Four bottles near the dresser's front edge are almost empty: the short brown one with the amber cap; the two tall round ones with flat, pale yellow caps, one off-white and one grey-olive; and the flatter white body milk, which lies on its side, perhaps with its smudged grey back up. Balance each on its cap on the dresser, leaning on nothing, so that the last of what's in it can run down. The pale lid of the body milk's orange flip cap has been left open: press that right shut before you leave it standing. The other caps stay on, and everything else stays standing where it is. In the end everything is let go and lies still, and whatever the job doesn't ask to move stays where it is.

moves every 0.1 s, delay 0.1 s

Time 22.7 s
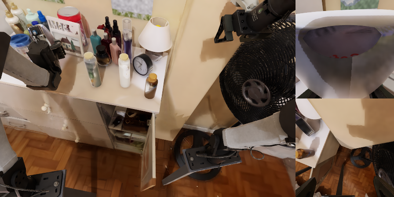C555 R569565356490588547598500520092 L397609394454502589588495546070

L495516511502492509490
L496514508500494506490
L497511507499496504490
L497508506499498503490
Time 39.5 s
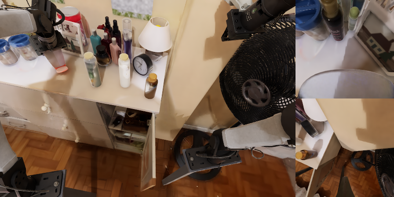C555 R562565358485586549596502526000 L401616390463581546578500563071

R420500494504487519500 L523396480520514484490
R417501494501487521500 L529386474525518482490
R417503493499488521500 L533398465522521482490
R417504493496489522500 L537419460518524482490
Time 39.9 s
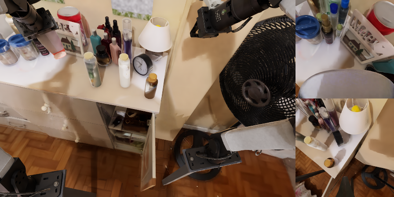C555 R535564358461576552588514545000 L407588386482575564583477551071

R417506494493490521500 L539432459515526483490
R416510495490491520500 L537442462513525485490
R416512494489491519500 L535445464514524488490
R417512493487491519500 L528457471511519491490
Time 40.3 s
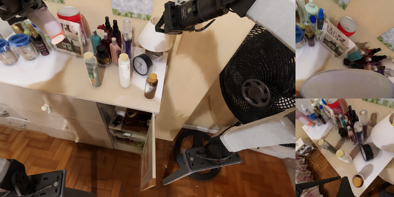C555 R507562358438563546575532557000 L415566377508563577586456527071

R418511493486492518500 L523469475508515494490
R418510493485492517500 L516482482505510496490
R417506494485492518500 L510488485503506498490
R417497495486493519500 L506490487503504499490
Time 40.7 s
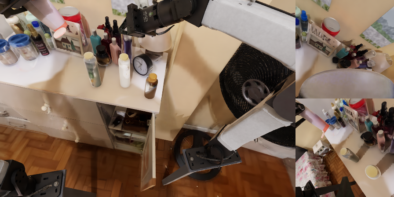C555 R479566358422553533561551561000 L421559373521557579585449514071

R418494494485493518500 L504490487502503500490
R426494493486493515500 L504490487502503500490
R435495494487494513500 L503489487503502500490
R453495494490495510500 L503489490503502500490
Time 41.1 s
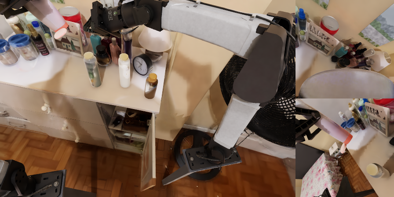C555 R453566358412542522546567558000 L421558372523557579585448512071

R467494495492496508500 L502493493
R481493495495498505500 L501500498
R488492495497498504500 L500504500
R492493495498498503500 L500504501
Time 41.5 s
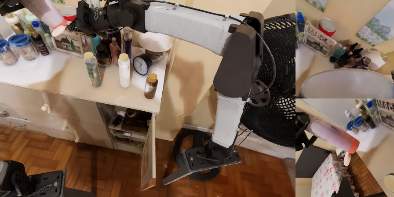C555 R445567358409538517541574554000 L422555370524554580585448509071

R492495496499498503500 L499503501
R493495496 L499502501
R493496496 L499502501
R494498497 L500502501
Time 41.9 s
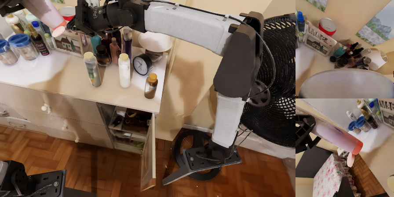C555 R444565358408536516539575554000 L422555370524555580585448510071

R496499498 L500502501
R498499499 L500502501
L500502501
L500502501
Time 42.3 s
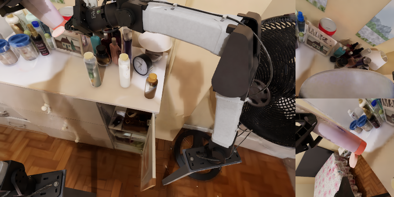C555 R443565357408536515538575554000 L422555370524555580585448510071

L500502501
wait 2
R488502504
R475504508500499500500
R471510508
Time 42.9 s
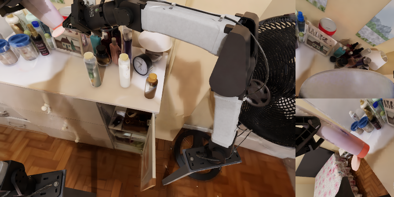C555 R440564358407534515536575555000 L422555370524555580585448510071

R473516506
R486515504
R497510504
R506510505
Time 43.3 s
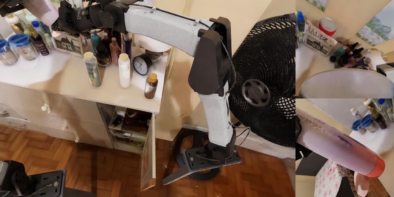C555 R432568359407535512535576555000 L422555370524555580585448510071

R511515505
R516526505499502497500
R521526506499502497500
R521518511 L501497500
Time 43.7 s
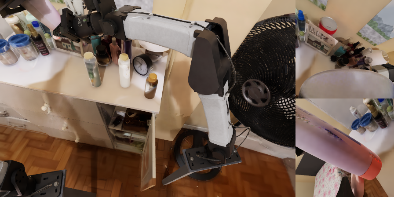C555 R431573359407534511534576555000 L422557370524556579585449510071

R521514519500502498500 L501494499
R519510529500503498500 L501494498
R516509536501504497500 L501494498
R512506539501505497500 L501494498
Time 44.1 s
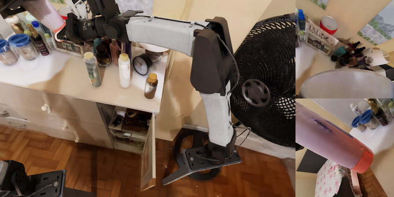C555 R433575359406533508531577556000 L421557370524556579585449511071

R507505539501506497500 L501494498
R505507530500505496500 L501494498
R505508524500505496500 L502495498
R507508522501506496500 L504495497
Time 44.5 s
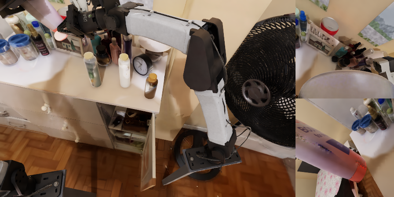C555 R432572364406532507531577556000 L421557371523556580585449512071

R509509522502507497500 L504495497
R521515522502507497500 L504496497
R533521521502507497500 L504496497
R547516519501507496500 L504496497
